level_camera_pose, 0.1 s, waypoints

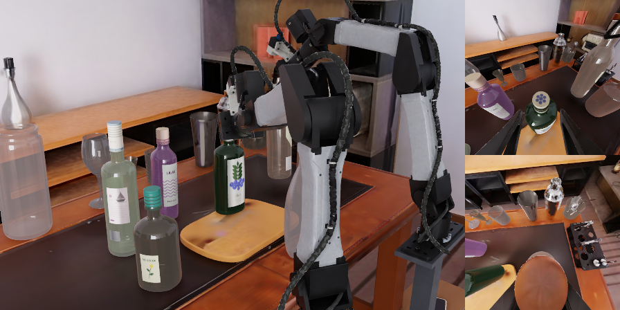R 131 301 1386, -46 70 54, 76 0 65, 36. L -2 352 1156, -26 37 89, 96 -1 28, 54. Camera 594, 0 34 94, 100 1 0
R533575596454570554576500565036 L500588539474537589596499528054

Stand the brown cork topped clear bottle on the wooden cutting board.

R532568595450565558576500565000 L497591530475543587596498528062
